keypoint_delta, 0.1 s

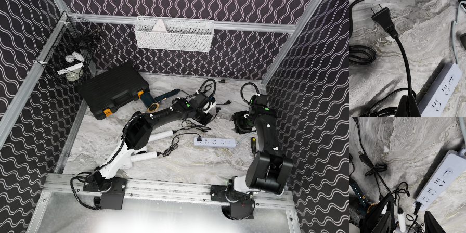R 300 831 448, -27 90 33, 21 39 -89, 42. L 196 898 507, 62 78 12, 61 -38 -69, 4. Camera 988, 1 86 51, 100 -1 0

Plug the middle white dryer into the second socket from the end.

R479506507511466543526490562 L474454516527466452541470446
